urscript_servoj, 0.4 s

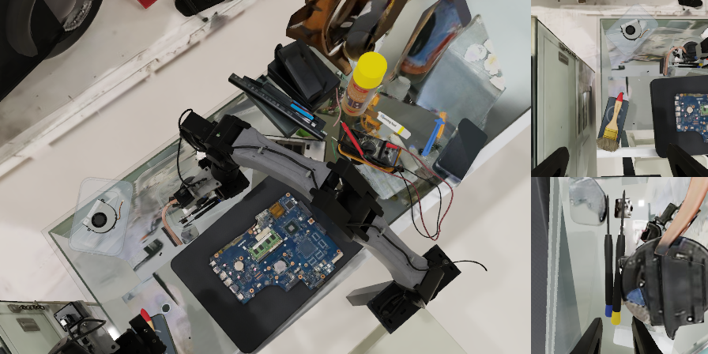R joints 19 138 120 -71 -18 -70, 431 -24 31, -9 30 -95, 100 -2 -10, 29. L joints 13 76 98 -84 7 12, 274 273 298, 46 0 -89, -1 -100 0, 91. Camera 161 59 1133, 20 -16 -97, -62 -78 0
servoj([0.3316, 2.4133, 2.1016, -1.2342, -0.3110, -1.2135]) # right
rq_move(175) # right
servoj([0.2216, 1.3327, 1.7146, -1.4726, 0.1181, 0.2032]) # left
rq_move(3) # left

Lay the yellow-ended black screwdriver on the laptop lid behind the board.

servoj([0.3312, 2.4354, 2.0907, -1.2320, -0.3034, -1.2062]) # right
rq_move(0) # left
